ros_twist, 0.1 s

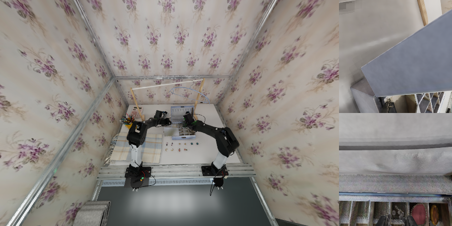R 410 -119 87, 65 4 -76, 4 -100 -1, 21. L 420 32 66, 22 -78 -58, -25 -62 74, 0. Camera -124 59 886, 64 -1 -77, -2 -100 0

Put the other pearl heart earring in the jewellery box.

right_twist: {linear: {x: 0.003, y: 0.002, z: 0.005}, angular: {x: 0.01, y: -0.03, z: -0.02}}
right_gripper: {position: 0.015}
left_twist: {linear: {x: 0.000, y: 0.000, z: 0.000}, angular: {x: 0.00, y: 0.00, z: 0.00}}
left_gripper: {position: 0.000}
